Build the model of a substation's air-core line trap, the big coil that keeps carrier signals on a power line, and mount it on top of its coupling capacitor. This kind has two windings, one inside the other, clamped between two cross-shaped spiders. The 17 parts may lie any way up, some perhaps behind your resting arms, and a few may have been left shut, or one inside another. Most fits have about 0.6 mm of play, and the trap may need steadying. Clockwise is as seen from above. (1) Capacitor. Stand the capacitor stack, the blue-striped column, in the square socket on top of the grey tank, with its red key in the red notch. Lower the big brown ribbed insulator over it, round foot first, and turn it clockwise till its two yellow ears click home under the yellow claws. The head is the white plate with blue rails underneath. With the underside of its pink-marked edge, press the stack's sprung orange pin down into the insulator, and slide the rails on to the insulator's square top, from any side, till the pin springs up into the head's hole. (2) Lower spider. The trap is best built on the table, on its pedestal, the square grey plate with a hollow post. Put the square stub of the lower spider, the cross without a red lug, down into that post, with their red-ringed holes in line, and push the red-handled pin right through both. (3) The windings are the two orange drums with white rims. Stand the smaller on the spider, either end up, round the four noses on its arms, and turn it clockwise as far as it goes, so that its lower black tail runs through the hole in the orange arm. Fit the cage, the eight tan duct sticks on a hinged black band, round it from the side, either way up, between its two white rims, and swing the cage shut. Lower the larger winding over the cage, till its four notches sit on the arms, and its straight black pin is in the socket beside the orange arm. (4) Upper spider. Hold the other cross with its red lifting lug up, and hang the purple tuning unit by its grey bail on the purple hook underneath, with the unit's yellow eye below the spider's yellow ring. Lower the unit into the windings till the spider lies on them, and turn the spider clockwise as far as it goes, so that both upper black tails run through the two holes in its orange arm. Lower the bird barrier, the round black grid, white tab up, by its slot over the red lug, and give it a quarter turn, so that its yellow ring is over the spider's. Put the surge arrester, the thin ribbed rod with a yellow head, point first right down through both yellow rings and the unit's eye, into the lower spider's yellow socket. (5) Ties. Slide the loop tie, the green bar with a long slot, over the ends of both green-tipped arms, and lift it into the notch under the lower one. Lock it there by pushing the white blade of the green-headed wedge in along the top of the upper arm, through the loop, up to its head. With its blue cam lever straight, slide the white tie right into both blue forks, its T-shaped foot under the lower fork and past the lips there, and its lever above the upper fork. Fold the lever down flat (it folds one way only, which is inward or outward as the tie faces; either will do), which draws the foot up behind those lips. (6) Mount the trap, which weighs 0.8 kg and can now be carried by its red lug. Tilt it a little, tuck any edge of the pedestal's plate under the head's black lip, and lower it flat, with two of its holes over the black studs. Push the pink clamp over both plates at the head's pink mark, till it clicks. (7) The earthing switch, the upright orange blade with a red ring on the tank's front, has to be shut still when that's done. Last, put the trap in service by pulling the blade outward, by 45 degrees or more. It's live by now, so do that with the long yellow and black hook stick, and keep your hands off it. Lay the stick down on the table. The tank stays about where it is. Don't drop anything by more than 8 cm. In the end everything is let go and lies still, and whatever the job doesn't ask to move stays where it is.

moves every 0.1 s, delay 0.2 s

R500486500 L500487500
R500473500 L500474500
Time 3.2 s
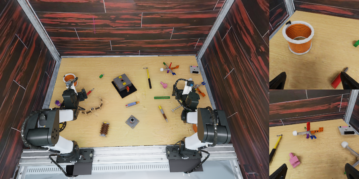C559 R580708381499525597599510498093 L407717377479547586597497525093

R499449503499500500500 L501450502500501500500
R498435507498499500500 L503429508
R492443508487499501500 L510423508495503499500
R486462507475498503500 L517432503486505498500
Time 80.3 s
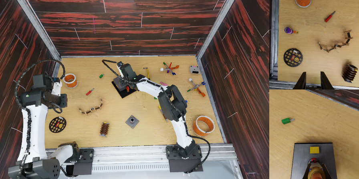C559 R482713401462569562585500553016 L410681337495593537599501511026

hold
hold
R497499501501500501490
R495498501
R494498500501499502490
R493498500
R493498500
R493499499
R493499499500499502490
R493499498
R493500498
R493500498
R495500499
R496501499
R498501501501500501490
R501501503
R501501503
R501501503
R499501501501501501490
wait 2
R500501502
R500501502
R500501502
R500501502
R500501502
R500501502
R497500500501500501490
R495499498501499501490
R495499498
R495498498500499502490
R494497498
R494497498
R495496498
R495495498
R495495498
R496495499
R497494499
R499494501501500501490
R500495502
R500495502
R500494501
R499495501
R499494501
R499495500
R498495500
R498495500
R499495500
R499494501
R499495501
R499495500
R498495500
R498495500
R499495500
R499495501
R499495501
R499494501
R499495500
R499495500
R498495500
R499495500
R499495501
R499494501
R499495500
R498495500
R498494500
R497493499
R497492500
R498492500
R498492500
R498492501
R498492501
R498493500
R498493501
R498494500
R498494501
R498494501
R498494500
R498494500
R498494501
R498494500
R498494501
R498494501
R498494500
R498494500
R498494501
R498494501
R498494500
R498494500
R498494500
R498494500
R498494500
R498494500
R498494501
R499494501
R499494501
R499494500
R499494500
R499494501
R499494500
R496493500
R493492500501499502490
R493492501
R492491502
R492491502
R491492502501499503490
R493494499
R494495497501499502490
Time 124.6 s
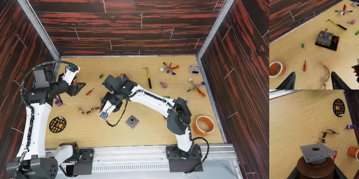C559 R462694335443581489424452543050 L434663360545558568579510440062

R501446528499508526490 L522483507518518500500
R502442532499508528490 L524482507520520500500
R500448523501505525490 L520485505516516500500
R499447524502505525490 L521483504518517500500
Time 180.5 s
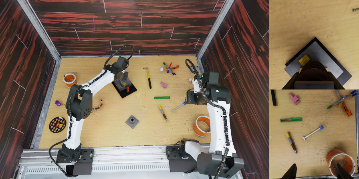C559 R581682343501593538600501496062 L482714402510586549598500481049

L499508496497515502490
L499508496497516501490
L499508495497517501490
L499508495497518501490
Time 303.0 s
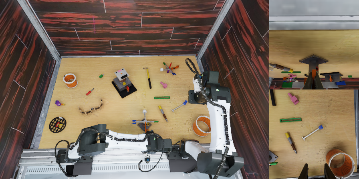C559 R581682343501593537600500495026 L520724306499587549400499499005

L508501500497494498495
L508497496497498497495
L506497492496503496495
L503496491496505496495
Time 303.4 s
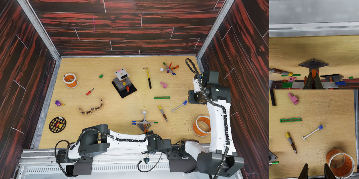C559 R581682343501593537600500495026 L519727305497588548400497499005

L505493495496501496495
L508489498496497495495
L510489500497494495495
L511488501497493495495
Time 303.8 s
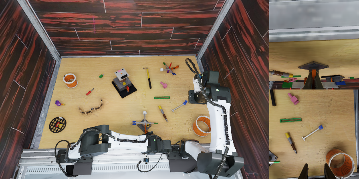C559 R581682343501593537600500495026 L519728305498587549400497501005

L509491498497496496495
L505495495497500497495
L503496494497501497495
L503496495497501497495
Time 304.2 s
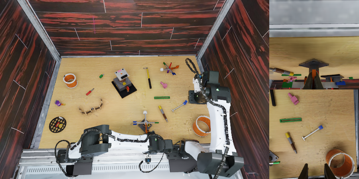C559 R581682343501593537600500495026 L521726305498588548400498499005

L503495496497500497495
L503494496497500497495
L503494496497500497495
L503494496497500497495
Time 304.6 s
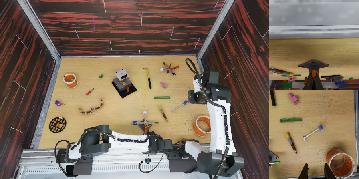C559 R581682343501593537600500495026 L521727305498588548400498499005

L503494496497500497495
L503494496497500497495
L503494496497500497495
L503494497497500497495
L503494497497500498495
L503493498498500498495
L503493499
L502493499
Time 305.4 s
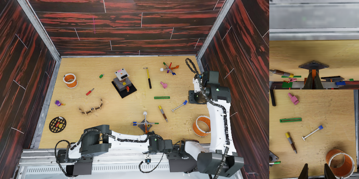C559 R581682343501593537600500495026 L521727304498589547400499499005

L503492499
L503493500
L503493499
L502492500
L503492500
L503493500
L503493500
L503492500
L502492500
L502492500
L503493500
L503493499
L502494502
L501495504500499498495
L500497504
L500498503501500498495
L499499504
L499499505502500499495
L498500506
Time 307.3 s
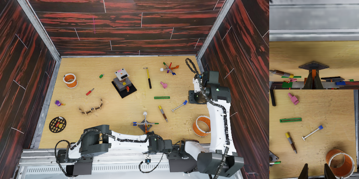C559 R581682343501593537600500495026 L521728304499589546400499499005

L498501506503499500495
L497503504502499501495
L496505502500499501495
L496507501499499502495
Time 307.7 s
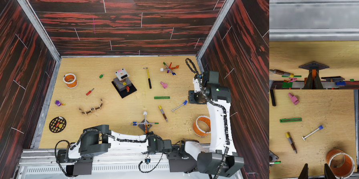C559 R581682343501593537600500495026 L521728305499588548400500499005

L495509499498499502495
L495509499497499502495
L495509499497499502495
L495509499497499502495
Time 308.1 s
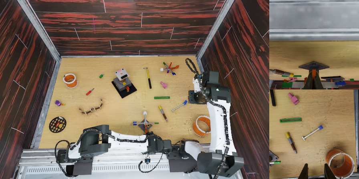C559 R582682343501593537600500495026 L521728305500588548400500499005

L495509499497499502495
L495509499497499502495
L495508499497499502495
L495508498497499502495
L495507498497499502495
L494500501500500503495
L493492504504500503495
L493493504503500503516
L494493504503500502516
L495493504503500502513
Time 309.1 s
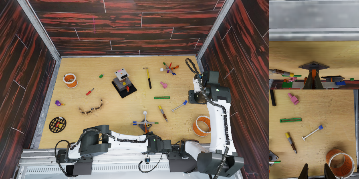C559 R582682343501593537600500495026 L521728305500587549400500499006

L497492504
L499492504
L500491504
L500486500
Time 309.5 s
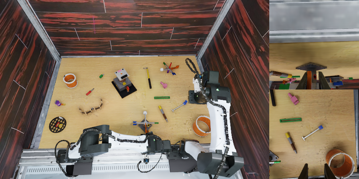C559 R582682343501593537600500495026 L519729305497587549400497499020

L500480496
L501470492503500499500
L502460488503500498500
L505462490503500496500
L504469495503499496500
L502479501503498497500
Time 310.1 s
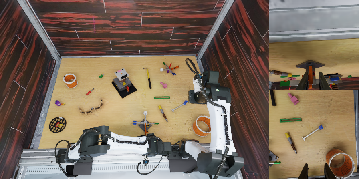C559 R582682343501593537600500495026 L518725302496587549400495501020

L502484502503498497500
L504485502503499497500
L505485502503499496500
L506485502503499496500
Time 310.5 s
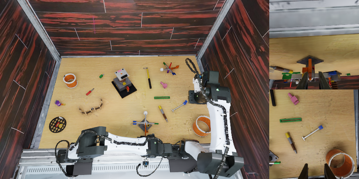C559 R582682343501593537600500495026 L518723301496587549400495500020

L506485502503499496500
L506485502503499496500
L506485502503499496500
L506485502503499496500
L505486502503499496500
L504488502502500497500
L502492502
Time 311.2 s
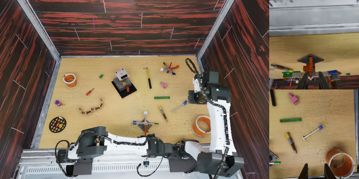C559 R582682343501593537600500495026 L518721301496587549400496500020

L501495501
L501496502
L501496502
L501496501
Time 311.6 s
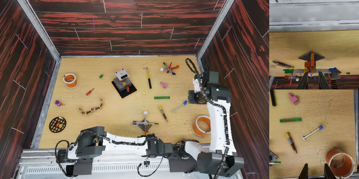C559 R582682343501593537600500495026 L519720301497587550400497499020

L501496501
L501496502
L501496501
L501496501
L501496502
L501496501
L501496502
L496487503500497501500
L490477505499494504500
L487470516497487501518
L484470525495481499518
L478478536493476497509
L477482538492475496500
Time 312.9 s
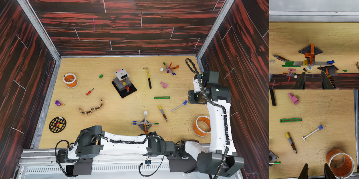C559 R582682343501593537600500495026 L518713303495587549400498493033

L477487535492475495500
L479489533492476494500
L479491532492476492500
L479491533493475491500
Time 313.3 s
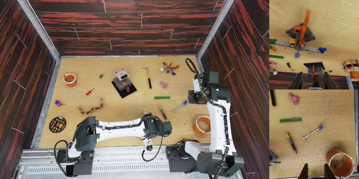C559 R582682343501593537600500495026 L511707317487590542405501468038

L478492532493475491500
L479494532493476491500
L478495531493476490500
L478495530494476490500
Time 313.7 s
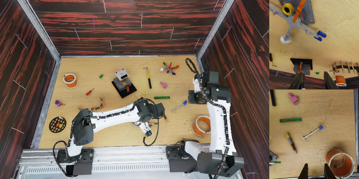C559 R582682343501593537600500495026 L503704329483592534417506444038

L477495529494476489500
L476496528494476489500
L475498528494476489500
L475499527495476489500
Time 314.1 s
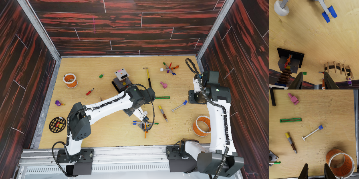C559 R582682343501593537600500495026 L494703340483595526435509424038

L474501525495476489500
L473501524496477488500
L471503524496476488500
L470504523496476489500
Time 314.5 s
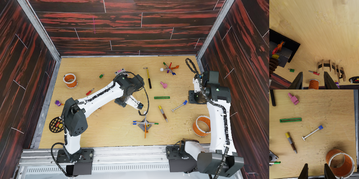C559 R582682343501593537600500495026 L484701350485597519458511410038

L470505523497476489500
L470506521497477489500
L469506520497477488500
L469505520498476488500
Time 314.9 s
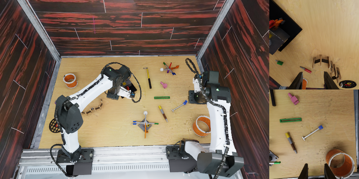C559 R582682343501593537600500495026 L471701358489598514484512402038

L469505519499476487500
L468506518499476487500
L468507517500477487500
L467507518500477487500
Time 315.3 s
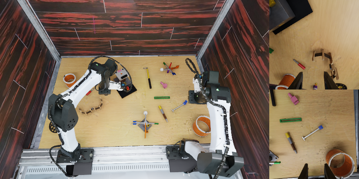C559 R582682343501593537600500495026 L458702364494599510511511401038

L467508516501477487500
L467509516501476487500
L467510514502476487500
L467510514503477487500
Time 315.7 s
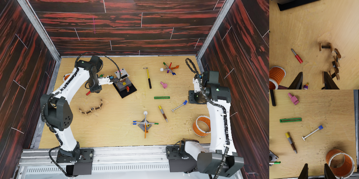C559 R582682343501593537600500495026 L444703369499600509537509408038

L481508511503484490500
L480509511504485490500
L477512511504483489500
L482511509503486490500
